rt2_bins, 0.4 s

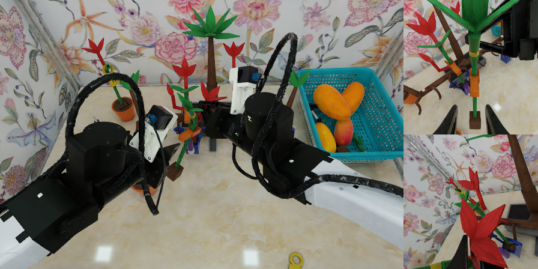R 382 27 292, 75 64 -18, 43 -68 -60, 9. L 295 103 276, 77 -45 -44, -58 -79 -20, 34. Camera -2 -1 710, 59 7 -80, 4 -100 -5

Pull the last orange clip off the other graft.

0 128 128 128 127 127 129 255 144 114 122 119 127 126 161
